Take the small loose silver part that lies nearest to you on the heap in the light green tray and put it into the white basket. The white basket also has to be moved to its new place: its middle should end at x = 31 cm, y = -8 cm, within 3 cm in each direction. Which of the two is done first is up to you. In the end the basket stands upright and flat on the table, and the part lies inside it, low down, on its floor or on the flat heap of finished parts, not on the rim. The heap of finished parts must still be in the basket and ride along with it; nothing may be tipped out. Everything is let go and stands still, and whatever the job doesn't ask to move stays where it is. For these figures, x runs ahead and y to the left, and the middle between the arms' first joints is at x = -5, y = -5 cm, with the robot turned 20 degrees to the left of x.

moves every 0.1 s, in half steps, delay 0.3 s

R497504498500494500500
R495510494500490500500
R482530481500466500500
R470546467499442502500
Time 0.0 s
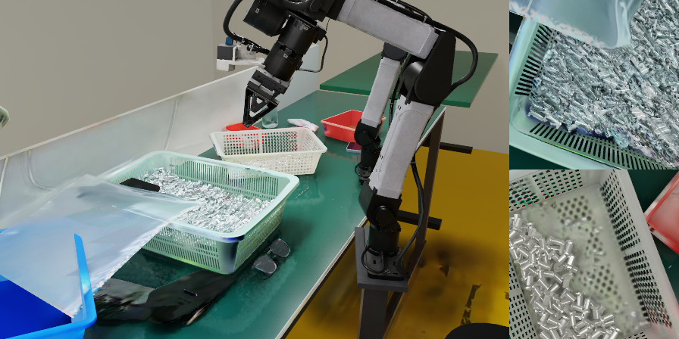C523 R515572613449586505514502599092 L499573479454588511516496599092

R456570449498410503500
R446586436496386505500
R439600425495368506500
R436602419494358508500
R436598416493354512500
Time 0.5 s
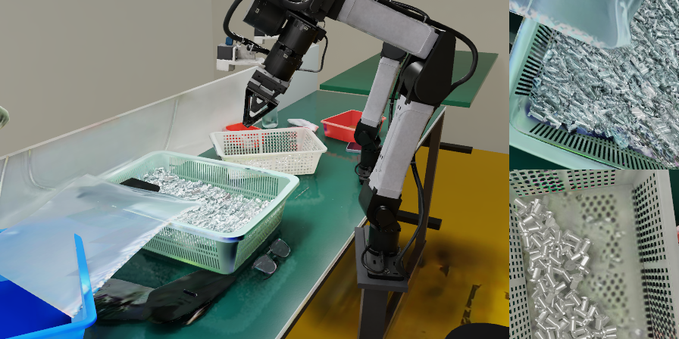C523 R511582608452587490485503599092 L499573479454588511516496599092

R437596411492350517500
R439586415491354521500
R433572423489358527500
R439554438489378527500
R446546449489396527500
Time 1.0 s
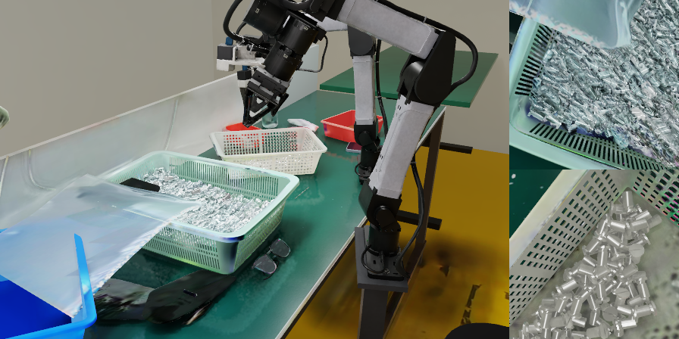C523 R501609595485587454417514554092 L499573479454588511516496599092

R460524467491428525500
R470508480493452522500
R483494489495474516500
R486490492497486510500
R489492491497492508500
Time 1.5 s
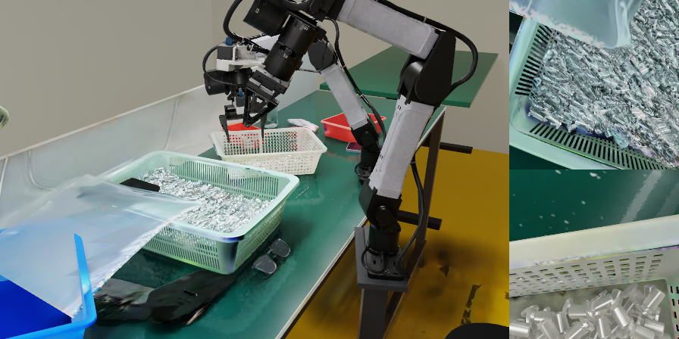C523 R492622586514584447401510489092 L499573479454588511516496599092

R488494493498494506500
R489494491498496503500
R489494491
R492496494
R496498495
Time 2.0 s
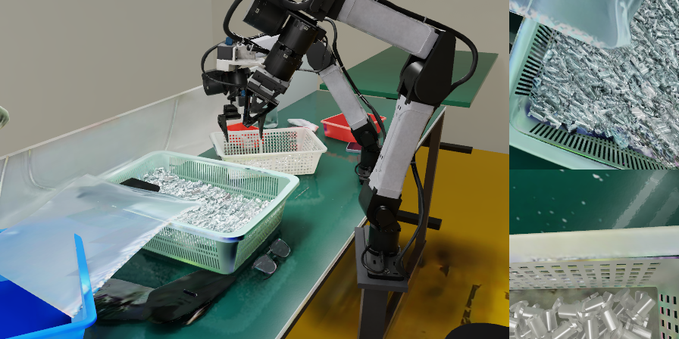C523 R492622586514584448402505482092 L499573479454588511516496599092

R497498498
R498498496
R500498497
hold
hold
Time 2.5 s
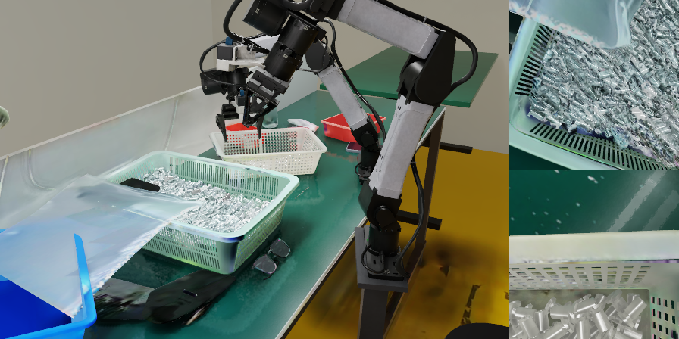C523 R490622585514584448402504481092 L499573479454588511516496599092

hold
R500504500
R502508501
R506526499
R510544500
R521568499
R526576499
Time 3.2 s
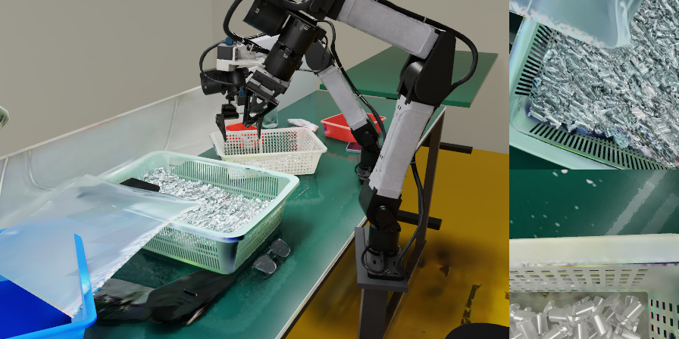C523 R490622585514584447402504481092 L499573479454588511516496599092

R521566486
R512552474
R502530461
R496516456
R491510456
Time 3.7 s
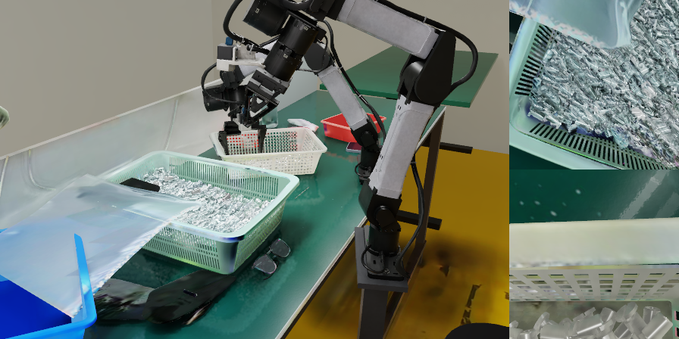C523 R492635584514584447402504480092 L499573479454588511516496599092

R486508449
R481508443
R475504438495496506500
R468504433494494508500
R466502423490494507500
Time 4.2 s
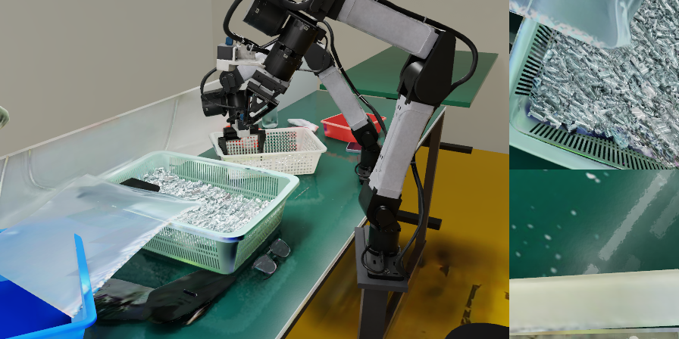C523 R492637579516584449402509483091 L499573479454588511516496599092

R466502416488496506500
R500500500500500500500
R500500500
hold
R497502498
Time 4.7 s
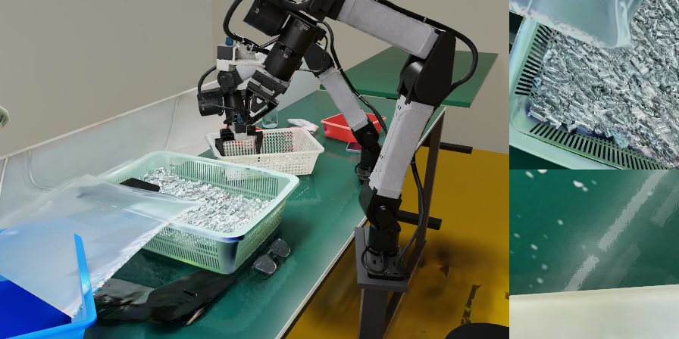C523 R490636576516587454402509482091 L499573479454588511516496599092

R496502495
R498502493496500502500
R494500488493500502500
R495498484490500503500
R492496474483498502500
R491492466479498501500
R487490457472498504500
R485490451468498503500
R483488444465500503500
R480488437462500504500
R478488430464500505500
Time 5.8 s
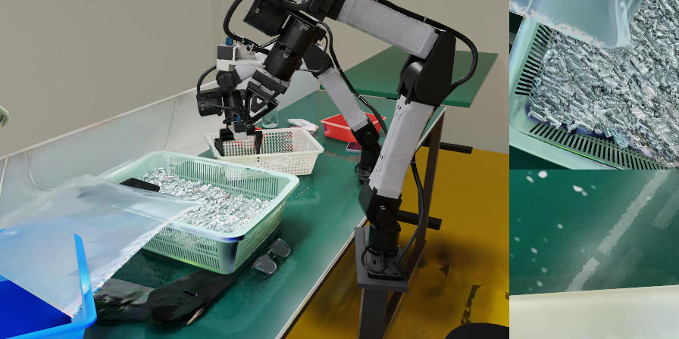C523 R490636576517586452402509482091 L499573479454588511516496599092

R477488425465500506500
R478490420471500505500
R479492419474498505500
R480492414475498503500
R481494413476498502500
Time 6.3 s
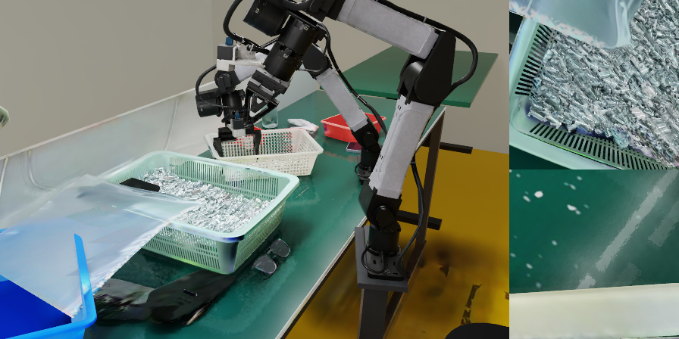C523 R489635574517582446402508482091 L499573479454588511516496599092

R483496414477500500500
R485498415478500499500
R487500415480500497500
R487500415480500497500
R489502416481500495500
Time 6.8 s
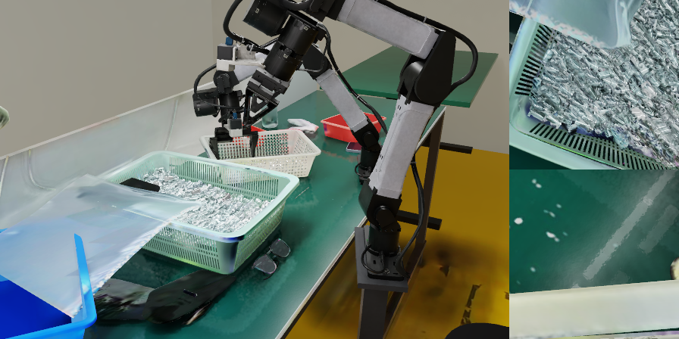C523 R486634569514582444402504481091 L499573479454588511516496599092

R500500500500500500500
R500500500
hold
R497502498
R498502493496500502500
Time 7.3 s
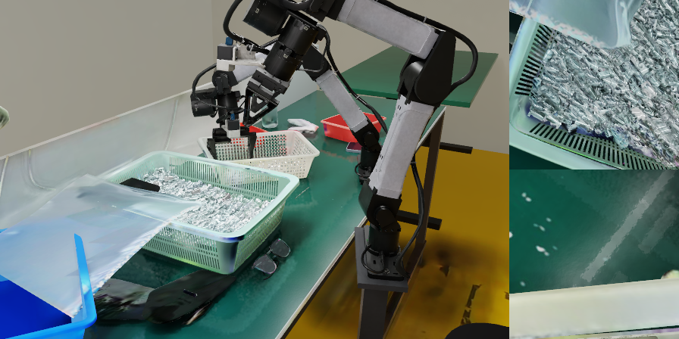C523 R485634567514582444402504481091 L499573479454588511516496599092

R497502490
R500502480493498500500
R500502470488498499500
R501502456482496497500
R501502443475494496500
R501500433471494495500
R501500423468494496500
R502500416466494494500
R502502408466494494500
R503502404469494494500
R504504400472494494500
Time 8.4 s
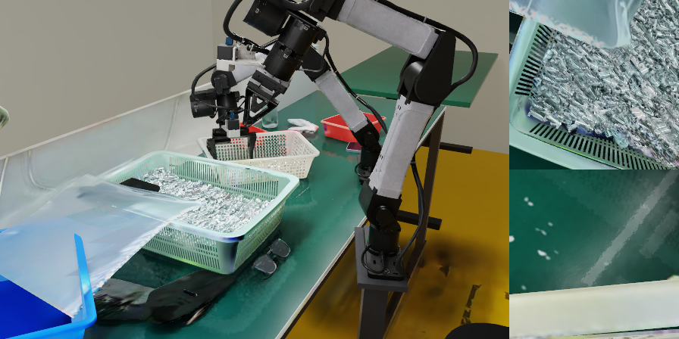C523 R485633566516580443402505480091 L499573479454588511516496599092

R505504405476496495500
R505506408479498494500
R506508414480498493500
R508510420482498494500
R509514436486498492500
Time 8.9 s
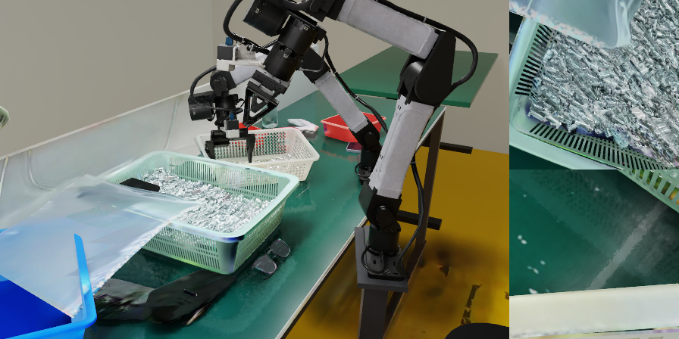C523 R485633559516577438402503478091 L499573479454588511516496599092

R512512459490502490500
R512512469490502490500
R512510474490502490500
R514508498490502490500
R514506521490502490500
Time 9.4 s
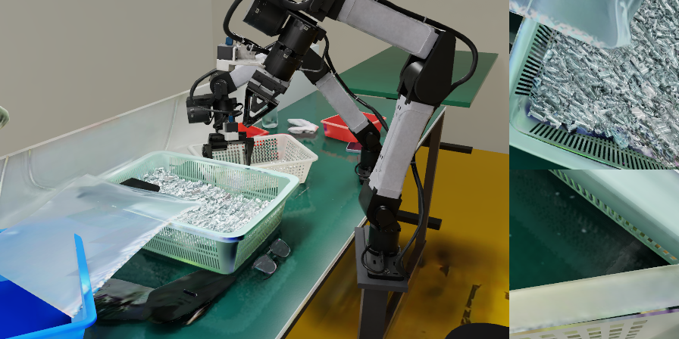C523 R484632552516575436403500476091 L499573479454588511516496599092

R514488541490500493500 L499502502
R511470559494500495500 L499504504501496498500
R496458565 L498506506
R485440552497500508500 L496514512502490497460
R487428533498498509500 L493522515502486494460
R487422523498498509500 L491526518503480492469
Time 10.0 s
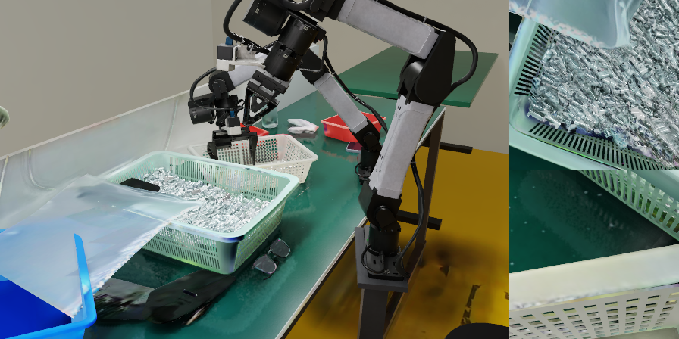C523 R487630558521571433403507476091 L499573480454588511516496599092

R489450517500500507500 L493518510502482494487
R499466537501508506500 L489526511503476492494
R513470558503516500500 L487534520502472491500
R524458571504520498500 L485542526503468490500
R536458581506526502500 L483544525504462488500
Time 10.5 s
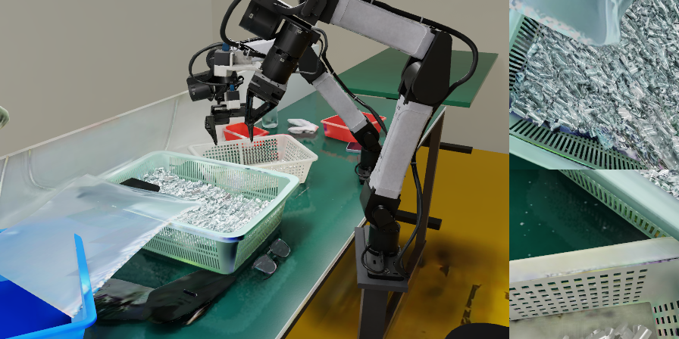C523 R486615563519571432403503476091 L498576484456589510510494599041

R544462584508528503500 L483542525504458488500
R545470585510530503500 L483542525504458488500
R544482587512534501500 L482544527504456488500
R546488588513536500500 L482546527504456488500
R545488582512534497500 L482544527504458491500
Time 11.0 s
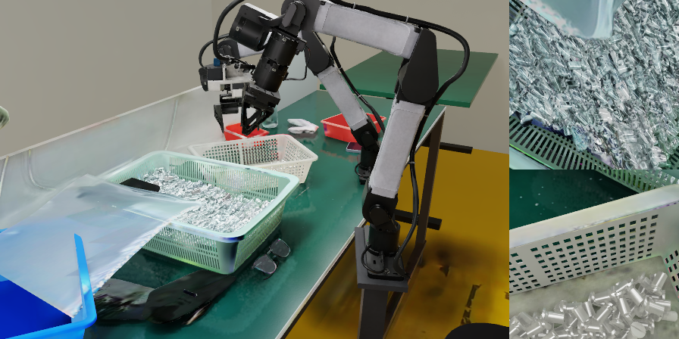C523 R491610578509571430400505492091 L495584492463593505492491599041

R545488582512536497500 L482546529504458491500
R545490582514538498500 L483546532503456490500
R544492574512536497500 L484544528503460490500
R546492575512538497500 L482542529503458490500
R547494577514538495500 L481538531503458492500
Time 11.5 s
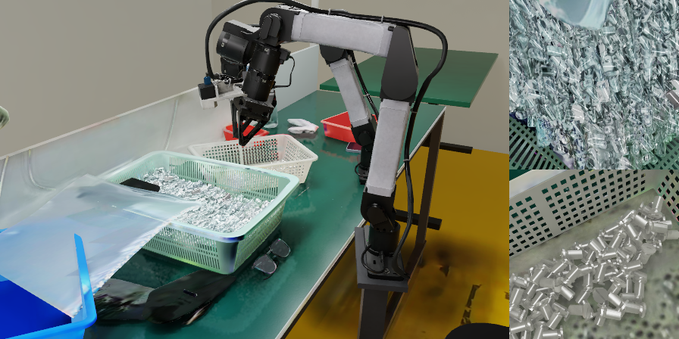C523 R497609592496573432401506512091 L492592498470595501472490595041

R544494571512536494500 L481532531504460495500
R545494572514536495500 L477528533504460495500
R547496577512538497500 L473524535505460496500
R547496574511536496500 L475524536505462496500
R547494577511536496500 L480526535505462494500
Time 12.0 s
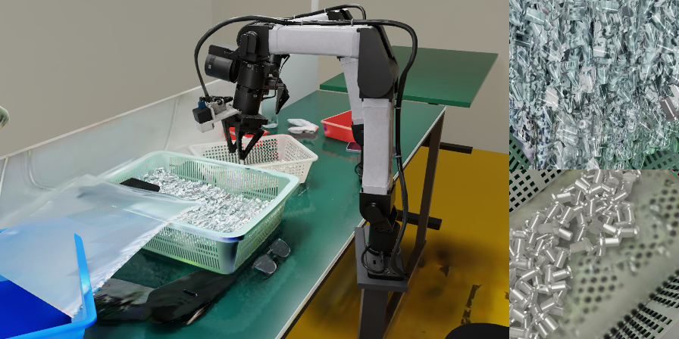C523 R504607607482577438407507535091 L490603505481598497451493587041

R548496575511534496500 L481526538506462495500
R550496576512534494500 L478528541506462495500
R551496575512532494500 L480530543508464493500
R546496568511528496500 L482526539508466493500
R541494559511522496500 L485522536506470495500
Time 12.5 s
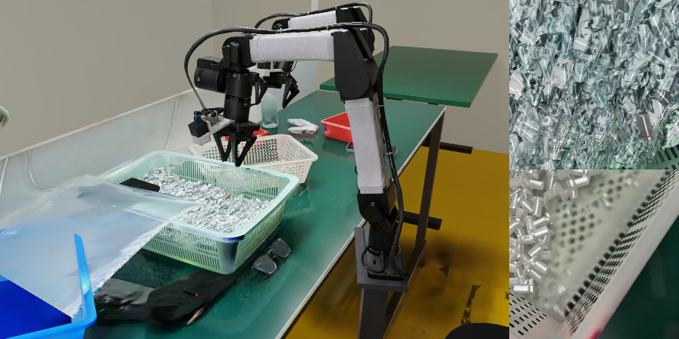C523 R511606622470579447417506556091 L486610512488599495433496574041

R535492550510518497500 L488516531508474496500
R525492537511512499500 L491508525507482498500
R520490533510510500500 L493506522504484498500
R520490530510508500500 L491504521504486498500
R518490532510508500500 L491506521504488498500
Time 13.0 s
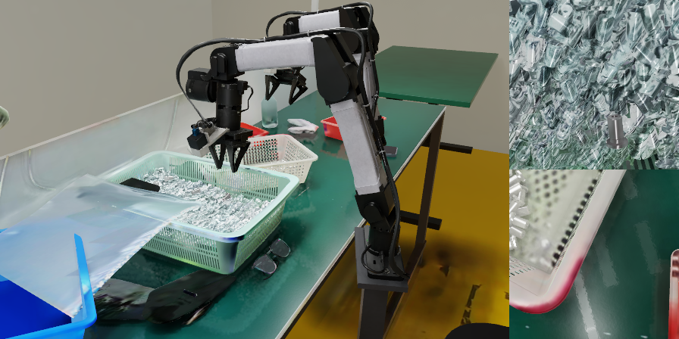C523 R517607634464581454427506568091 L483616518494600495421498561041

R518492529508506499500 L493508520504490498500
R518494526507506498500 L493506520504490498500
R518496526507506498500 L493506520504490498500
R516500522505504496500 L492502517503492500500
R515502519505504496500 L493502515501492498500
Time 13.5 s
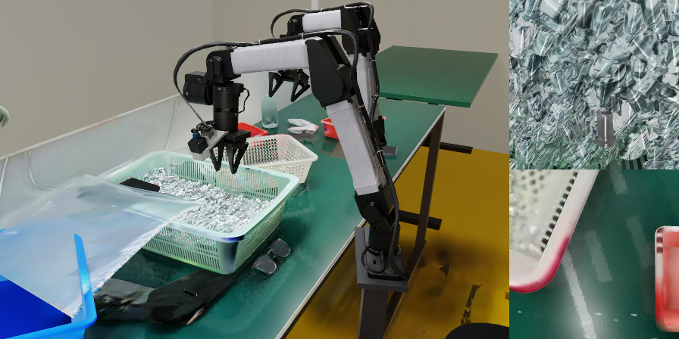C523 R519605638461582457430504572091 L482618520496600496416498555041

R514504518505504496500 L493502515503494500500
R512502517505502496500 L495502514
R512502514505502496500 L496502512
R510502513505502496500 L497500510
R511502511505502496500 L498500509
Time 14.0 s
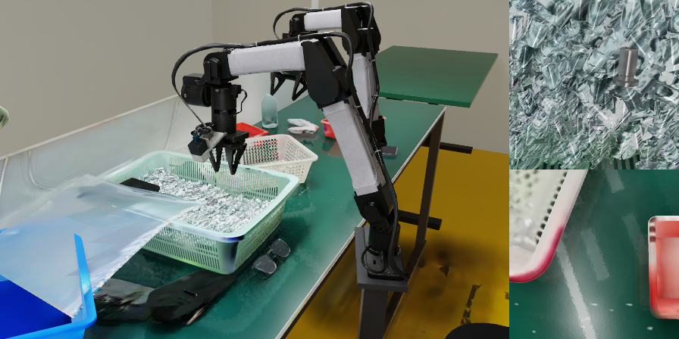C523 R520605640460582459432504573091 L482619521497600497414499552041

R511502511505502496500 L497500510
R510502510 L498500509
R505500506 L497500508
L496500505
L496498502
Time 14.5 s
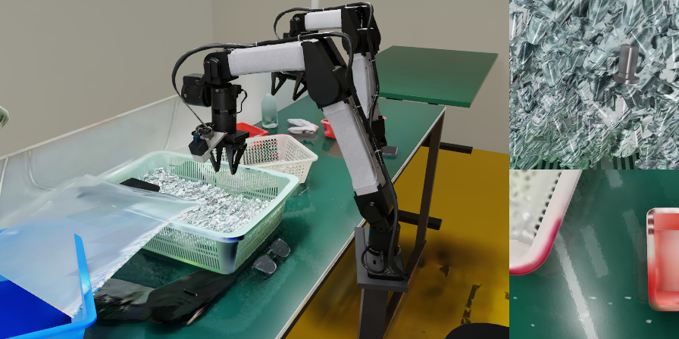C523 R521605642461583460432504573091 L482619522497600497414499551041

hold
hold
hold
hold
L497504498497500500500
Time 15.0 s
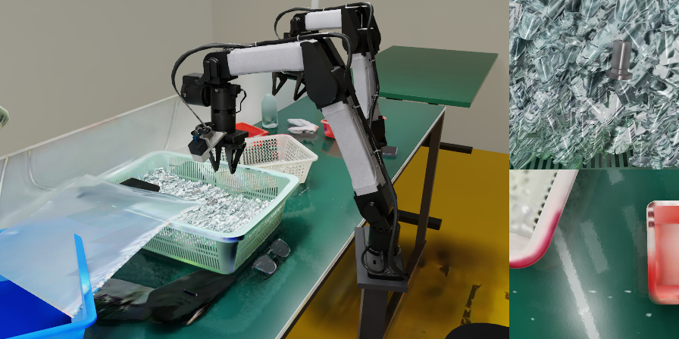C523 R521605642462583460432504573091 L481619522497600498414498551041

L492508494496502502500
L482520481491506505500
L469530468486512509500
L465540453478516509500
L471550442474518505500
L480548444476514502500
L487538447480510500500
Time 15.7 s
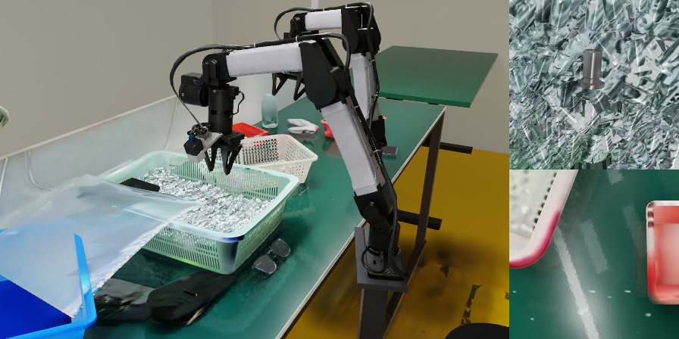C523 R521605642461583461432503573091 L477620523492600498415494553041

L494538458484508498500
L498544463487506497500
L501554463488504496500
L504556462489502494500
L505550464489500494500
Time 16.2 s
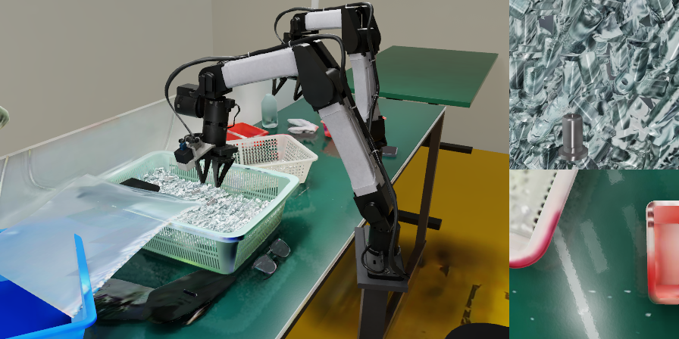C523 R521605642461583461432503573091 L472627519487599492419494559041

L506542466489500494500
L506530469491502496500
L506524469491502496500
L506520469491500496500
L506518469491500496500
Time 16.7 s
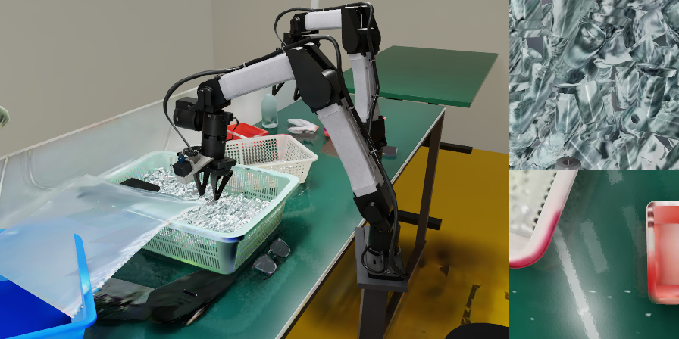C523 R521605642461583461432503573091 L472634518487599491420495559041

L506518472491500496500
L506516472492500497500
L506516472492500497500
L506516472492500497500
L505512474492500497500
L507512475492500497500
L507512475492500497500
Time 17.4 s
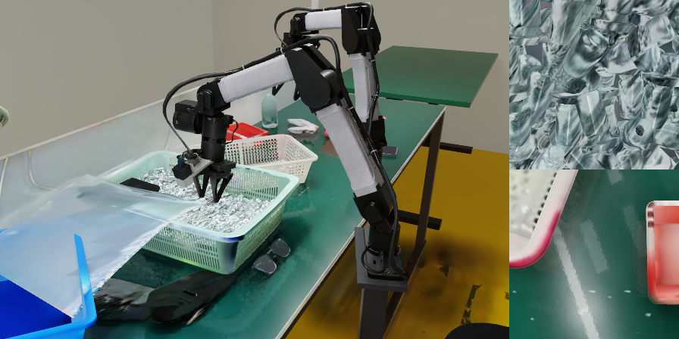C523 R521605642461583461432503573091 L472635517488599491420496560041

L507512475492498497500
L507512475492498497500
L505510476492498497500
L504510478492496497500
L504510478492496497500
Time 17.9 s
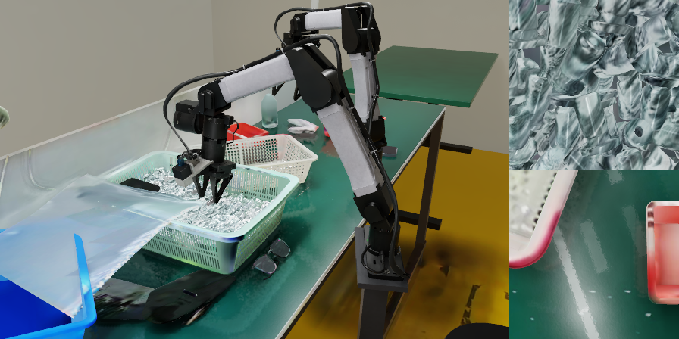C523 R521605642461583461432503573091 L472635517487599491421495561041

L504510478492496497500
L504510478492496497500
L504510478492496497500
L504510478492496497500
L504510478492496497500
L504510478492496497500
L504510478492496497500
L505504484492496497500
L504496488492496497500
L504496488492496497460
L497494498497498500460
L493490510502500504484
L495488514503500502486
L495488514503500502486
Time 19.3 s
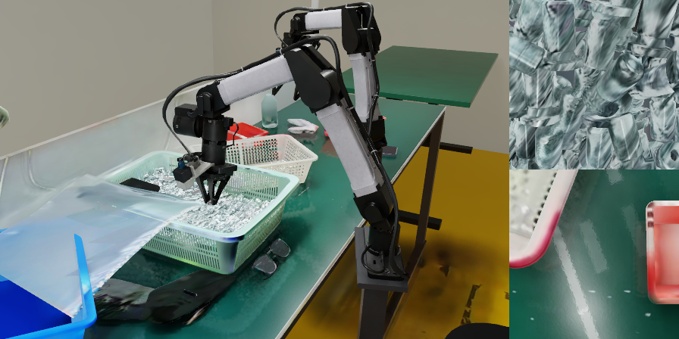C523 R521605642461583461432503573091 L473636514490599486420500560015

L495488514503500502486
L491488515504500505490
L491488515504500505490
L493490512
L496494509
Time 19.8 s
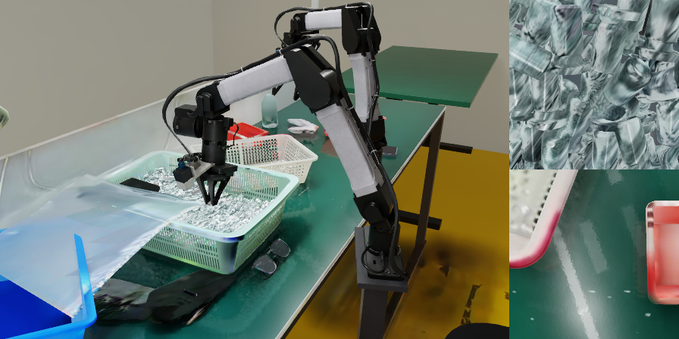C523 R521605642461583461432503573091 L473636514490599486420501560014

L500494507
L501492506
L502482507
L505470509
L506448512
